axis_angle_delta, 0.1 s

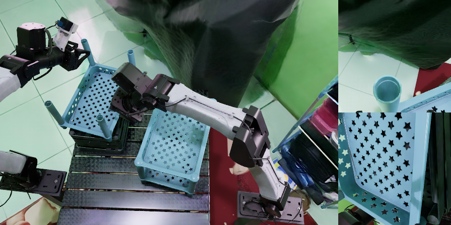R 200 121 192, 10 61 -79, -16 -77 -62, 37. L 385 269 246, 73 -44 -52, -52 -86 0, 54. Camera -216 -87 984, 48 5 -88, 11 -99 0

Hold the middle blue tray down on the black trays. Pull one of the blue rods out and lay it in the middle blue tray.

right position: 0.1 0.2 -2.6; rotation: -1.00 -0.06 0.03 3.3; gripper: 3.6
left position: 2.2 -0.7 -1.2; rotation: -0.02 -0.33 0.94 1.3; gripper: 5.5
